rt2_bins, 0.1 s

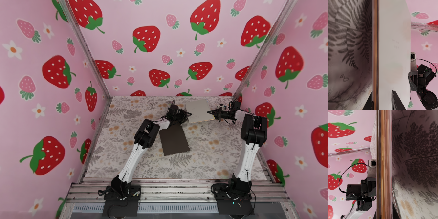R 512 -274 77, 39 87 -29, -22 -22 -95, 9. L 512 -128 45, 35 -88 -31, 20 -25 95, 21. Camera -113 68 887, 63 0 -77, 0 -100 -1

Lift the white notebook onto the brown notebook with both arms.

0 120 134 137 129 129 122 255 122 134 138 129 128 123 207
